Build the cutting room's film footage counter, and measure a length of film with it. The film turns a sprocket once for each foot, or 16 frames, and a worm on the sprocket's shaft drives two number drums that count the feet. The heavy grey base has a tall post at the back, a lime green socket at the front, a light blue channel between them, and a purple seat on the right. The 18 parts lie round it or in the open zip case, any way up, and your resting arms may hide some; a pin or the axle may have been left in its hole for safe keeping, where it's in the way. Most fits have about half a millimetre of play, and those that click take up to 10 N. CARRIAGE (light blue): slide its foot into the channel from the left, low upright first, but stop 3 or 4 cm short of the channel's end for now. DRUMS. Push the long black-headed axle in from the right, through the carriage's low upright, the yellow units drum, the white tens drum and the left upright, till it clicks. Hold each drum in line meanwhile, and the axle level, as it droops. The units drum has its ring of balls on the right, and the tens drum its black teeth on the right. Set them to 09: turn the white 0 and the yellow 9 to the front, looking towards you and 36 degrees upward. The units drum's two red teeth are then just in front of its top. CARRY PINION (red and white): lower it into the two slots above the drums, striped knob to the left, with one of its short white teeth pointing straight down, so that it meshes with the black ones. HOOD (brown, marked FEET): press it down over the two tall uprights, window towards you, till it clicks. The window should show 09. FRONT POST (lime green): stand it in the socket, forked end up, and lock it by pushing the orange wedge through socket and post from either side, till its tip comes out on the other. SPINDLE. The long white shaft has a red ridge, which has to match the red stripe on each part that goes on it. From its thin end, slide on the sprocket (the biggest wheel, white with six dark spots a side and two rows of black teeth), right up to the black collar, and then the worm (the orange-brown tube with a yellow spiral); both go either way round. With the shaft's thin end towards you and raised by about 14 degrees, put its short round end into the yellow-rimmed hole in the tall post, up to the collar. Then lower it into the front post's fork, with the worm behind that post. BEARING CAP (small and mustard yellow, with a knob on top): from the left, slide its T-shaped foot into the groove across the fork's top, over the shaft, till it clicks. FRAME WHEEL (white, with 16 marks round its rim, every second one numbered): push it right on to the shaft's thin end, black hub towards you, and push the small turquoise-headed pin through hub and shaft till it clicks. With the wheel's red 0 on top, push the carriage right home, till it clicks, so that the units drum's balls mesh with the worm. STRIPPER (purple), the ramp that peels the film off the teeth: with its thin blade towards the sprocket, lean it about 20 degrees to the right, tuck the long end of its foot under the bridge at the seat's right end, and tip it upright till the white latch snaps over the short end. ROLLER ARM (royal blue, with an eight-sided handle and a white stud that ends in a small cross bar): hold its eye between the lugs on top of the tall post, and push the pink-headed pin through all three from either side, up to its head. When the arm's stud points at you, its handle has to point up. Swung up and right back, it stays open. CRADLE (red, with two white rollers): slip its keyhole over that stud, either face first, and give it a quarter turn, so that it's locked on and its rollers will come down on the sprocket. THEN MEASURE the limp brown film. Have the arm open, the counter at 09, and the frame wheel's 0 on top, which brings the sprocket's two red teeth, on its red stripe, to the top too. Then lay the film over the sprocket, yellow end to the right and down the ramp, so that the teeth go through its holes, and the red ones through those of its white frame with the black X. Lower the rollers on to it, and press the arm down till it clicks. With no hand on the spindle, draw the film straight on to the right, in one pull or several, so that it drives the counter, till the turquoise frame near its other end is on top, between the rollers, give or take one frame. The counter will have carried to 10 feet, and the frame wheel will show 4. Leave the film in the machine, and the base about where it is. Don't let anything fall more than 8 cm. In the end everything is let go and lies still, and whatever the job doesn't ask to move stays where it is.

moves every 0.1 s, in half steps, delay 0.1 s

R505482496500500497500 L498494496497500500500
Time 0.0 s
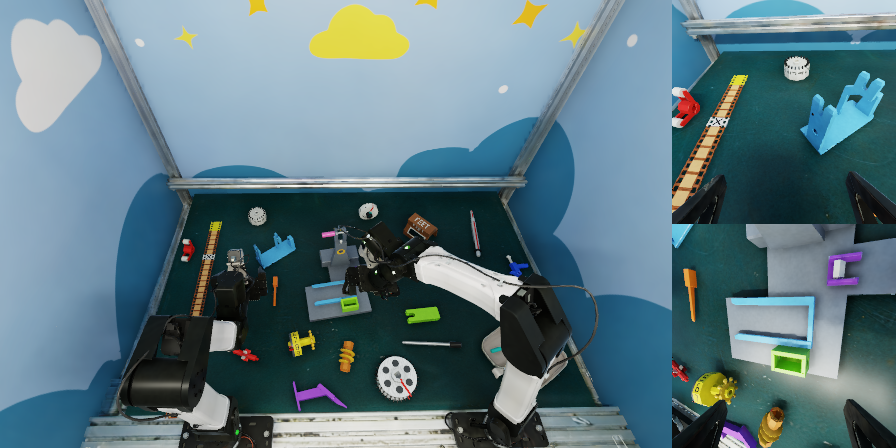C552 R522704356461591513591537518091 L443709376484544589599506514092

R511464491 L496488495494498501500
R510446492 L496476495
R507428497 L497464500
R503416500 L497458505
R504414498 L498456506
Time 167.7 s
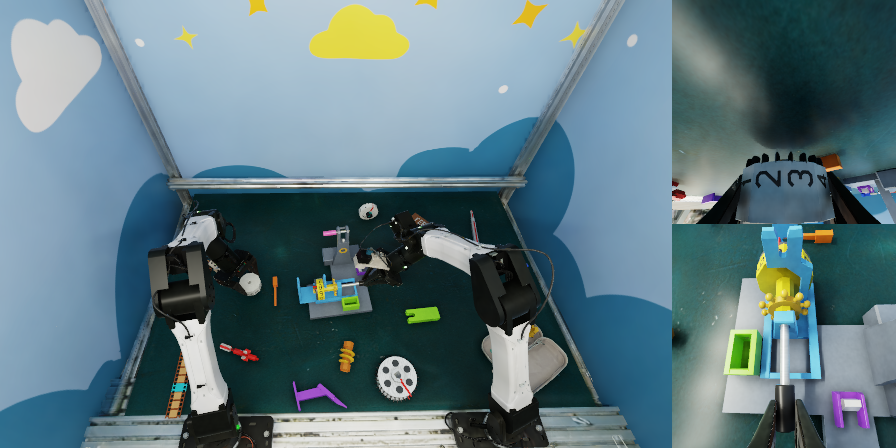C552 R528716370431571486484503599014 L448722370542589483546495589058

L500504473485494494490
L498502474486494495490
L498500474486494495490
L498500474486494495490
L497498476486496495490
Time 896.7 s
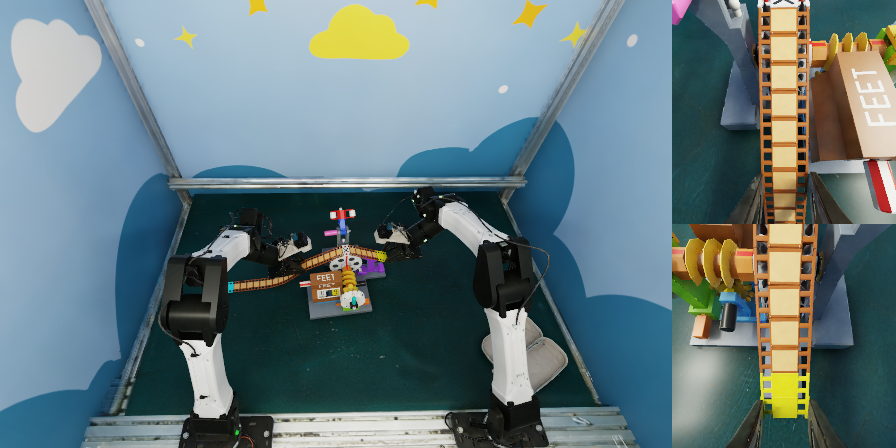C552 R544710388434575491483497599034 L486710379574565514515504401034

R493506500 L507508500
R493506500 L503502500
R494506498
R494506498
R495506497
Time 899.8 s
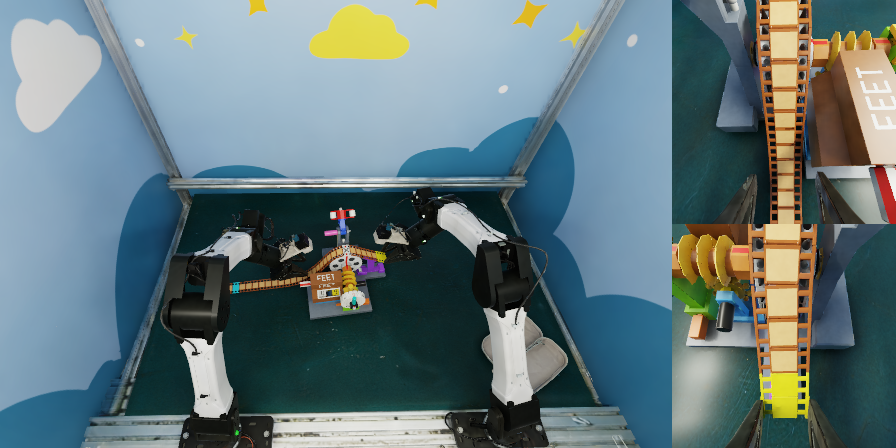C552 R543711388434575491483497599034 L487711379575565513516502401044

L479456495497498498500
L477442506500494497500
L482432512499486492492
L490424515495478487491
L497424515489470480495
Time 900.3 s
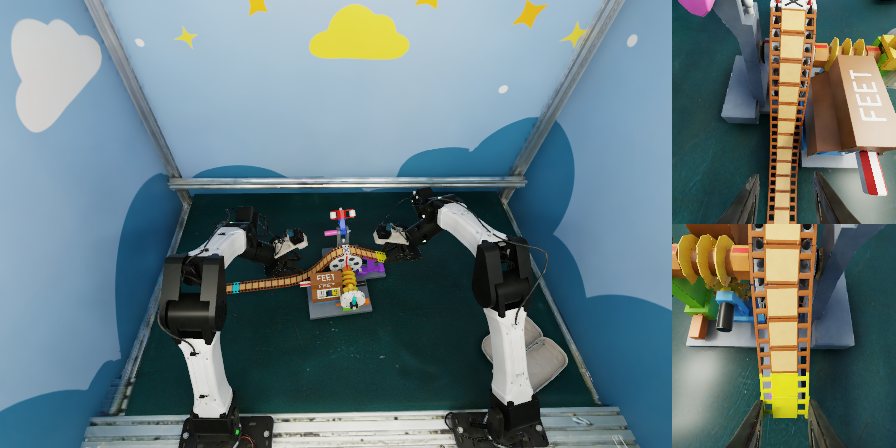C552 R543711388434575491483497599034 L483706379575565513521495402036

L499424519486464475500
L503432520481462472500
L505442521479462471500
L508448523476464468500
L512448525477464467500
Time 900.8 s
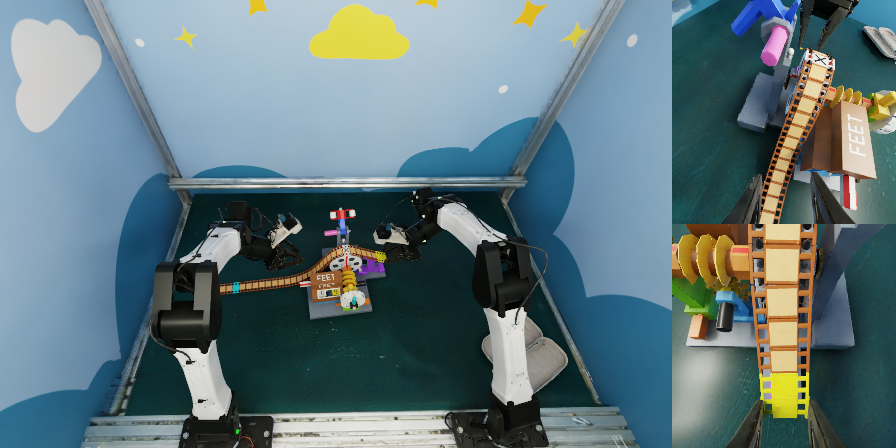C552 R543711388434575491483497599034 L484698382580557521541475412036

L513446526477466467500
L515446528478468465500
L515444530477470464500
L518446530477472464500
L519450528477476464500
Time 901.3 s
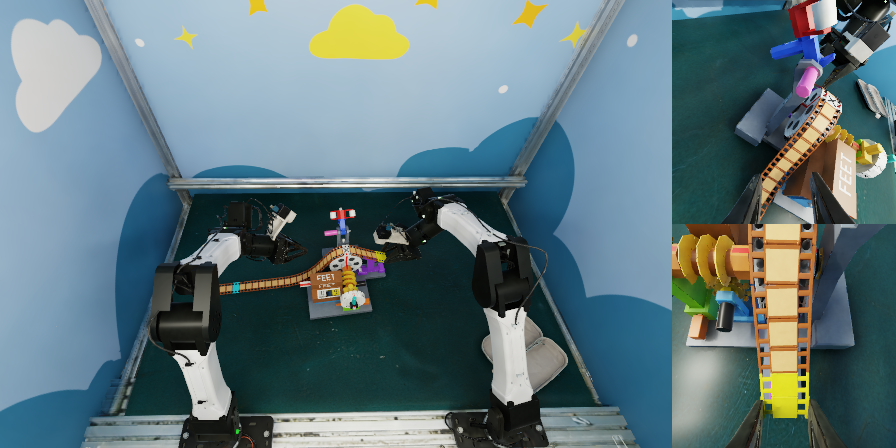C552 R543711388434575491483497599034 L486695386584547527551449431036

L520454527477478464500
L519458525477482467500
L520464524479486468500
L521470522481488472500
L522480521480490473500
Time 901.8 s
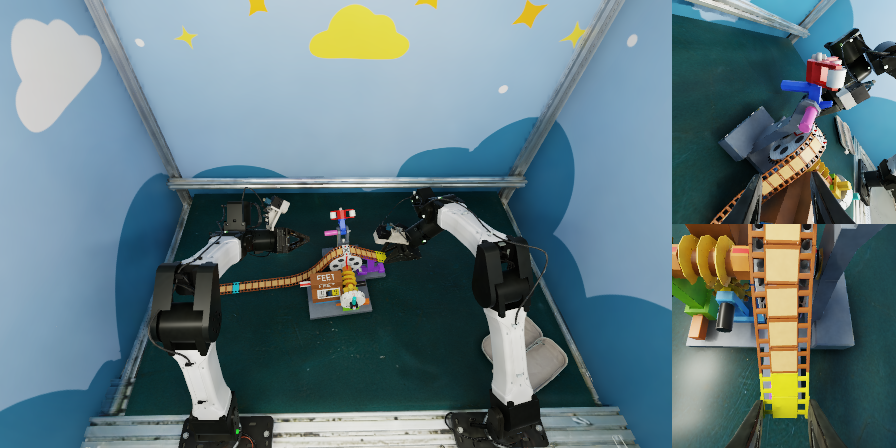C552 R543711388434575491483497599034 L488689390588535532547428449036

L522488518478492475500
L521490519480494476500
L519490518482496477500
L519490518482496477500
L520488517483498478500
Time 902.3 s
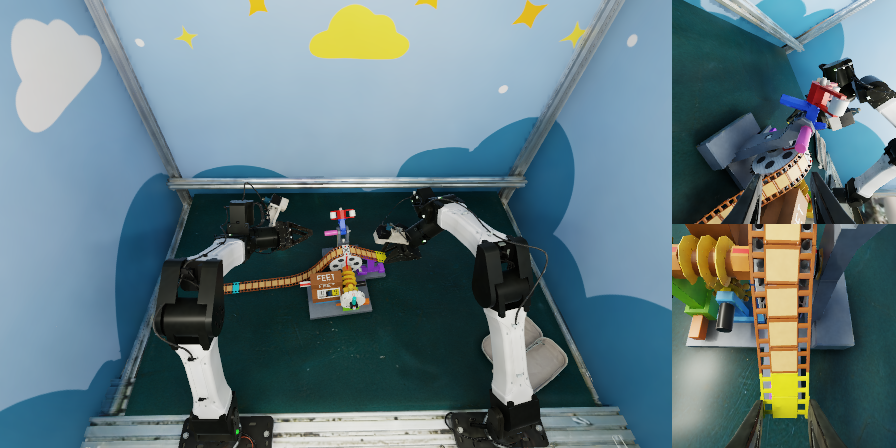C552 R543711388434575491483497599034 L490689393591528531538414466036

L518486515485498480500
L518484515487498481500
L518484515487498481500
L518484515488500482500
L518486515488500482500
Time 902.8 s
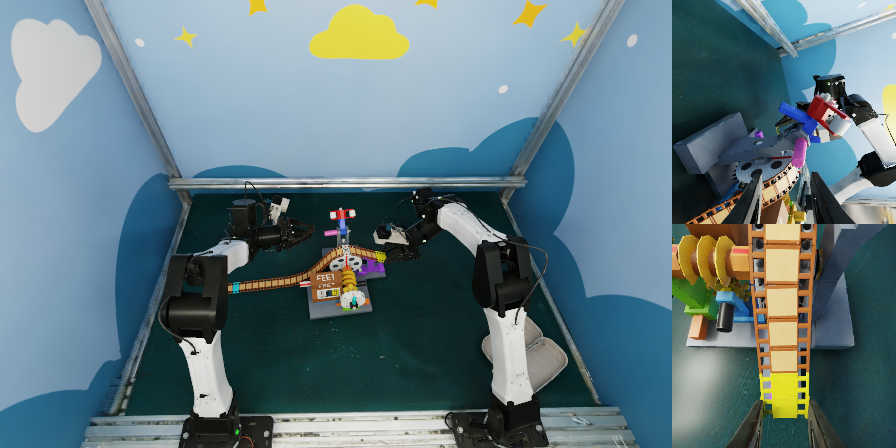C552 R543711388434575491483497599034 L492689396593521529528406481036

L517486517487500484500
L519482518487500484500
L518480520487502484500
L519476521490502483500
L517476522488502482500
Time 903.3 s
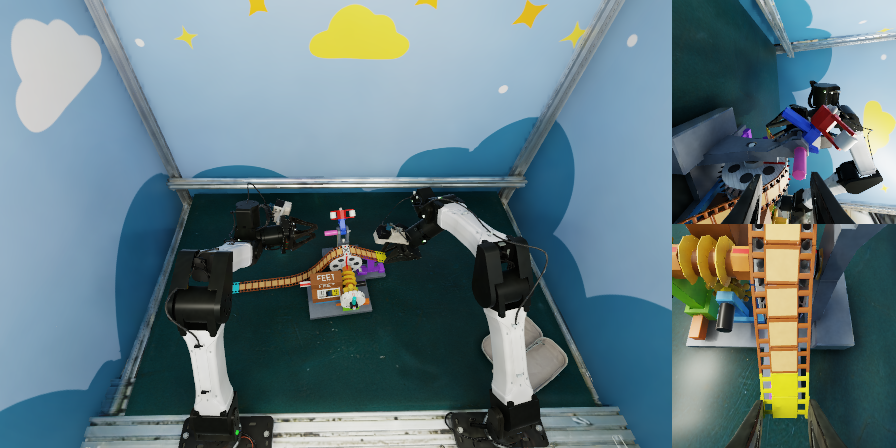C552 R543711388434575491483497599034 L494691398595516527518402498036

L518476520488502482500
L518476520487504484500
L519476521485504482500
L519476521484504484500
L519480518484504484500
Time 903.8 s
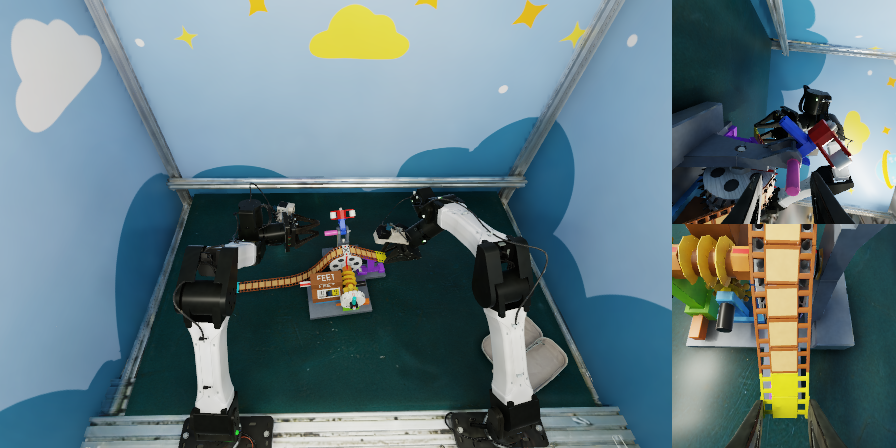C552 R543711388434575491483497599034 L496691401597510523507401515036

L518482515482506485500
L518484515482506485500
L518486515482506485500
L517488514482506485500
L515490513485506487500
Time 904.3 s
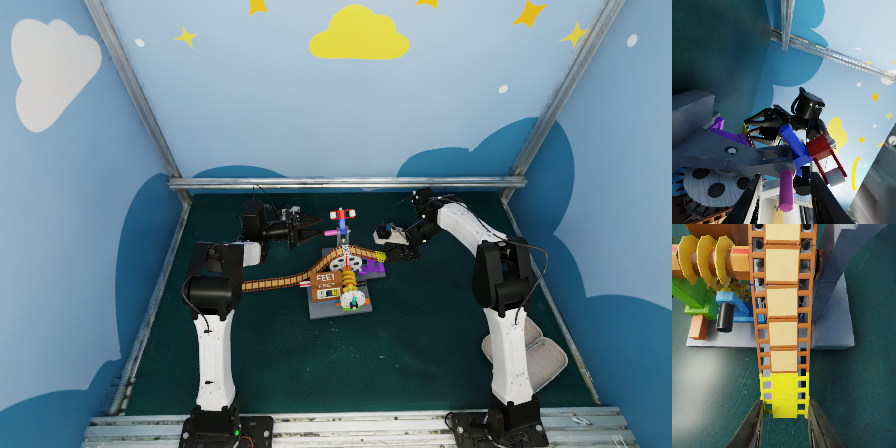C552 R543711388434575491483497599034 L498692403598505518499406534036

L514490512486506488500
L512486511493506493500
L510488510497504493500
L509492509501502496500
L510494507
